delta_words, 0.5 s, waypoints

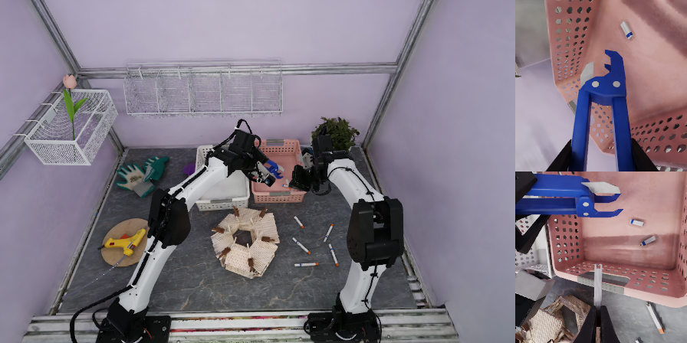R 117 737 555, -51 81 28, 84 53 -1, 6. L 17 750 672, 51 68 53, -61 72 -33, 48. Camera 874, 0 77 64, 100 0 0

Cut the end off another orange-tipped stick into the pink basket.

R right 12 up 23 near 69 tipaway 8 ccw 6 tipright 8 close 6 L left 4 up 4 away 9 tipaway 3 ccw 2 close 1
